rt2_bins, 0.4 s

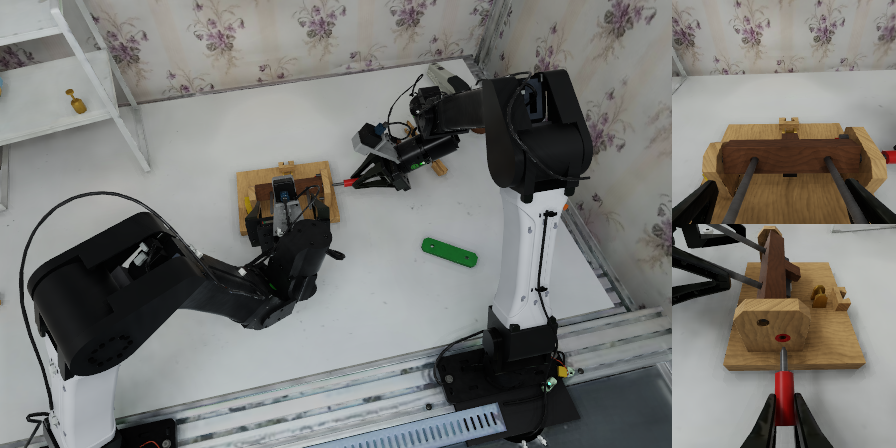R 388 -164 49, 6 86 -51, 100 -6 0, 13. L 337 -17 83, 98 -4 -20, -4 -100 -1, 92. Camera -115 -8 712, 52 -12 -84, -21 -98 0

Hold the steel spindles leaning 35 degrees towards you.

0 128 128 128 128 128 128 255 128 128 128 128 128 128 4
